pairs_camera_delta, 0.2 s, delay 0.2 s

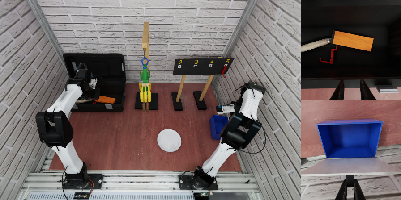R 489 104 862, 8 63 78, 17 -78 61, 12. L -355 -24 948, -1 20 98, 100 2 0, 26. Camera 904, 1 -62 -79

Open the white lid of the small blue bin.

R: position x=-4 y=+0 z=+2 rotation rx=-0.1 ry=-0.9 rz=+1.3 grip=-2 | L: position x=+0 y=+0 z=+0 rotation rx=-0.1 ry=+0.0 rz=+0.0 grip=+1
